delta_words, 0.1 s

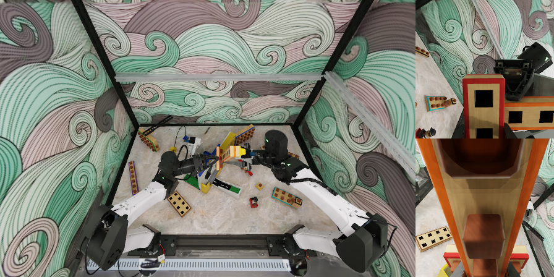R 69 545 364, -98 18 11, 1 -46 89, 31. L 26 575 376, 97 -8 22, 3 -89 -46, 31. Camera 876, -1 76 65, 100 1 0

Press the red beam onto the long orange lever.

R left 2 up 2 near 2 ccw 1 close 31 L right 5 near 2 tipaway 0 close 31
